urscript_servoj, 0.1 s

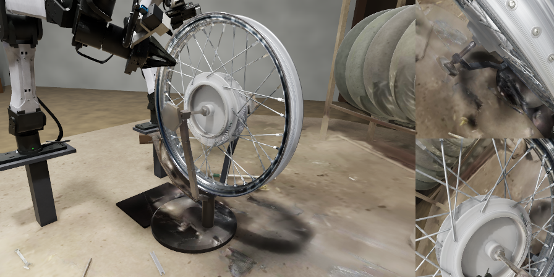R joints 8 102 95 -25 -50 23, 455 -51 557, 42 84 -34, 48 -53 -71, 0. L joints 3 64 104 -85 16 43, 226 220 636, 69 -22 -69, -58 -74 -34, 92. Camera 947 -460 593, -64 70 -33, 73 68 3
servoj([0.1407, 1.7822, 1.6520, -0.4412, -0.8704, 0.3996]) # right
rq_move(255) # right
servoj([0.0571, 1.1252, 1.8132, -1.4885, 0.2707, 0.7545]) # left
rq_move(0) # left

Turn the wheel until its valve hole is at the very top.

servoj([0.1828, 1.8923, 1.6783, -0.2212, -1.0054, 0.5796]) # right
servoj([0.0331, 1.1016, 1.8631, -1.4930, 0.3398, 0.8602]) # left
